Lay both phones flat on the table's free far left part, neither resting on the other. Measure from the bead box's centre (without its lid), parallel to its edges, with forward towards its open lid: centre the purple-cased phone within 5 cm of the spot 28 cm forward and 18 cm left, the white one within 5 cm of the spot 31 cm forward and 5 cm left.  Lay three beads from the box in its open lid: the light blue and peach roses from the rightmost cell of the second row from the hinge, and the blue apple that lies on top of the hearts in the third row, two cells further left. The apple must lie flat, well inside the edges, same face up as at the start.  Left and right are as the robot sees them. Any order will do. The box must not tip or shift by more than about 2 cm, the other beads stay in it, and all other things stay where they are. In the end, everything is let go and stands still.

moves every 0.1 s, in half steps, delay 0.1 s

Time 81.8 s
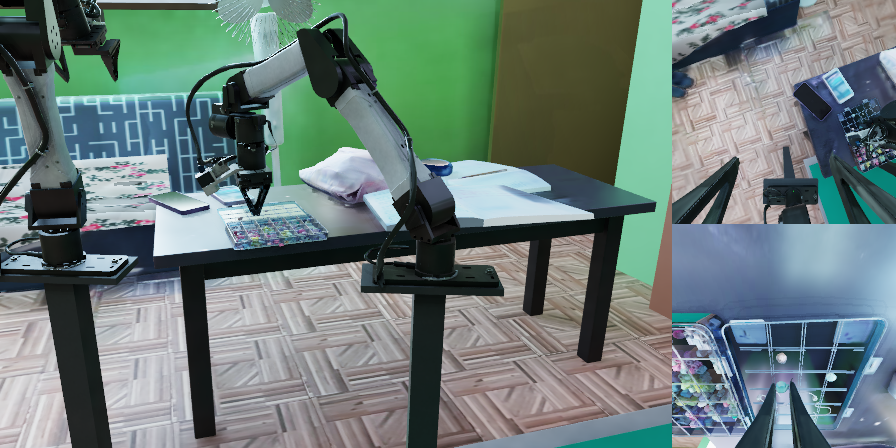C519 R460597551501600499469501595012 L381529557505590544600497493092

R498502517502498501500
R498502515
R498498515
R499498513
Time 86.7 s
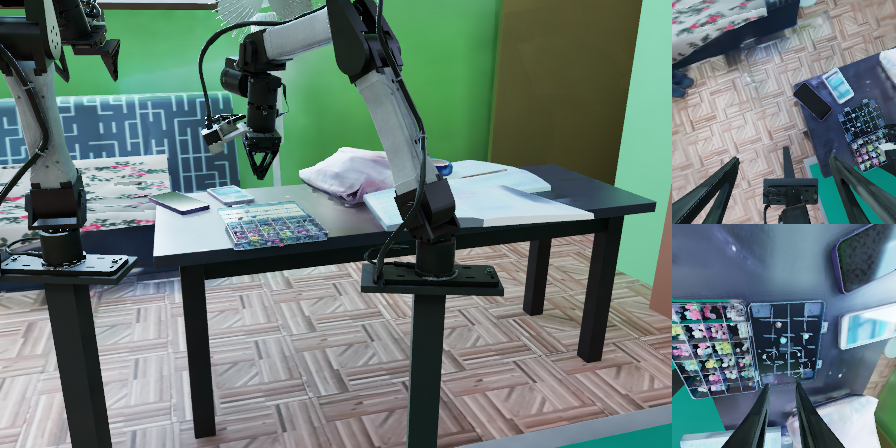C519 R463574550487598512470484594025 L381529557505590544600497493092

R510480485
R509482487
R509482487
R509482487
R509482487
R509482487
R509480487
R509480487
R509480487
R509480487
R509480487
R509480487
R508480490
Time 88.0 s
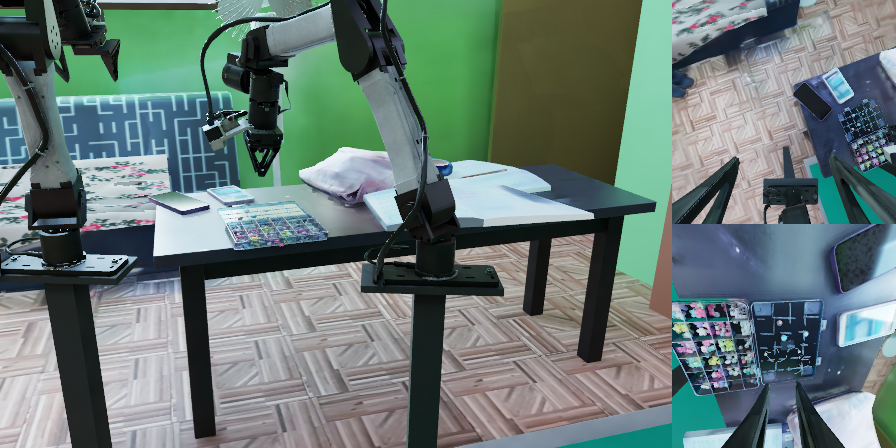C519 R464574549487599512469485594025 L381529557505590544600497493092

R504482493
R503490495
R503498495
R502500496
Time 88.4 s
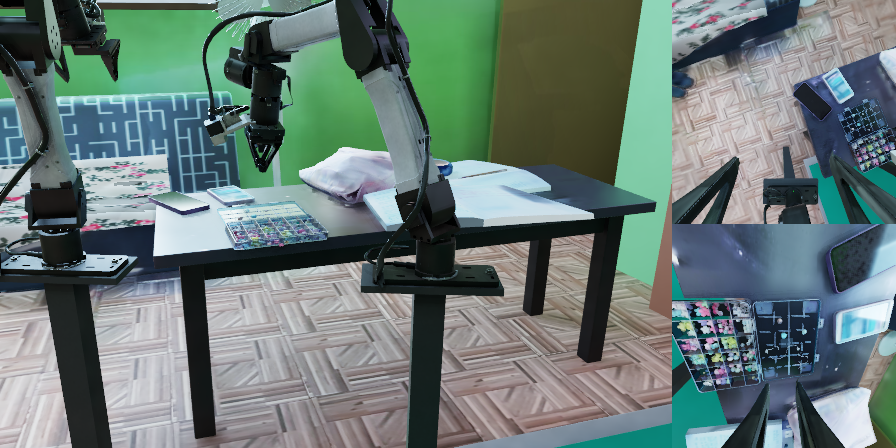C519 R464572549486598513470483594025 L381529557505590544600497493092

R500498496
R500498496
R500498496
R500498496
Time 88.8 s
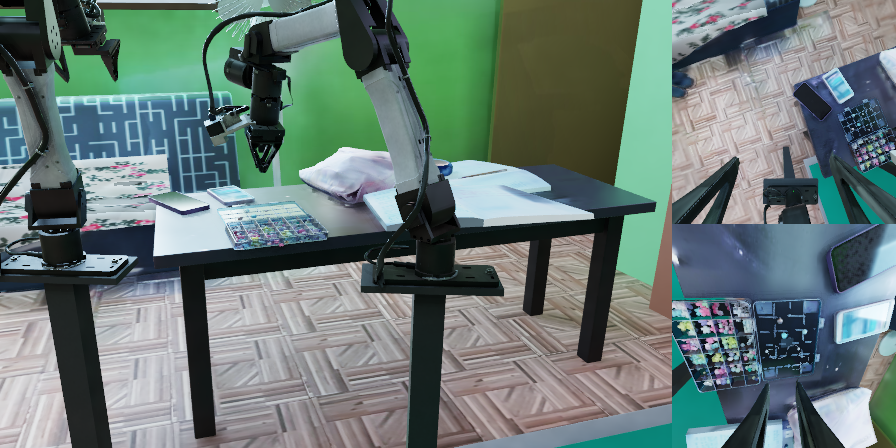C519 R464572549486598513470483594025 L381529557505590544600497493092

R502498496
R502498496
hold
hold
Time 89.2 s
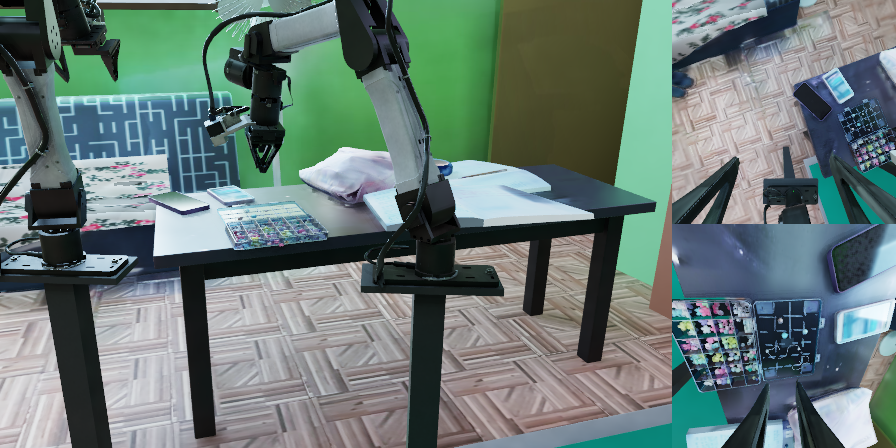C519 R464572549486598513470484594025 L381529557505590544600497493092

R499498497
hold
hold
hold
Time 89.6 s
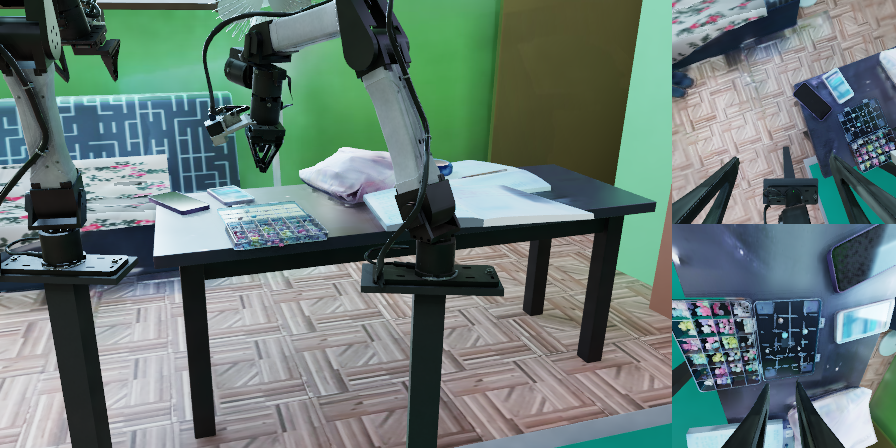C519 R464572549486598513470483594025 L381529557505590544600497493092

done
